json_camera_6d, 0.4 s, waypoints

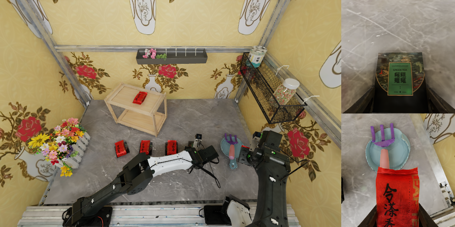R 353 207 664, 17 27 95, 93 28 -24, 50. L 138 219 837, 8 -3 100, 98 16 -8, 75. Camera 799, -1 -64 -77
{"right": {"position": [0.353, 0.207, 0.664], "rotation": [0.331, -0.921, 0.205, 0.929, 0.280, -0.244], "gripper": 0.050}, "left": {"position": [0.138, 0.219, 0.837], "rotation": [0.156, -0.987, -0.038, 0.984, 0.158, -0.079], "gripper": 0.075}}

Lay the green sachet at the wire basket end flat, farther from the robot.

{"right": {"position": [0.351, 0.208, 0.664], "rotation": [0.329, -0.920, 0.212, 0.931, 0.278, -0.238], "gripper": 0.045}, "left": {"position": [0.150, 0.217, 0.833], "rotation": [0.142, -0.988, -0.056, 0.982, 0.148, -0.119], "gripper": 0.071}}
